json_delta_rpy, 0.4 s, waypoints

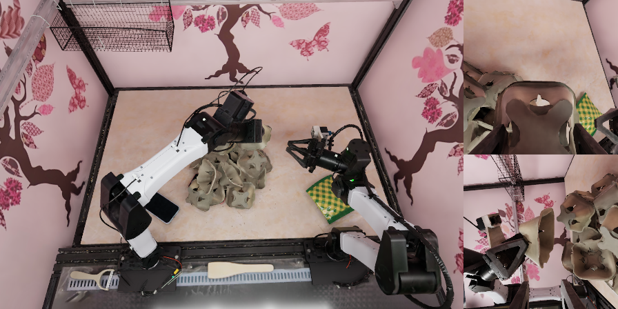R 276 -158 235, 45 89 -4, -8 -1 -100, 29. L 323 -35 254, 46 -49 -74, -28 -87 40, 65. Camera -126 47 917, 49 -2 -87, -4 -100 0

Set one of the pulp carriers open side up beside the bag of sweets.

{"right": {"position": {"x": -1.5, "y": 2.6, "z": 9.6}, "rotation": {"roll": 0.2, "pitch": -3.0, "yaw": 1.0}, "grip": 0.30}, "left": {"position": {"x": -4.9, "y": -20.3, "z": 25.2}, "rotation": {"roll": -25.3, "pitch": 4.3, "yaw": 2.3}, "grip": 0.65}}
